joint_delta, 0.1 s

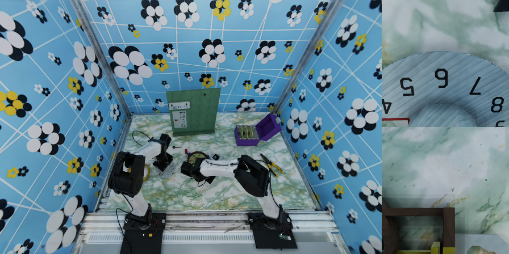R joints 63 122 83 -60 35 106, 248 -35 25, 45 -39 -80, -65 -76 0, 15. L joints -13 98 58 -48 0 -68, 281 234 23, 1 -1 -100, 81 -58 1, 46. Camera -129 66 893, 64 1 -77, 0 -100 -2

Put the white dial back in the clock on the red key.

R500500500500500500485 L480481562417500480454
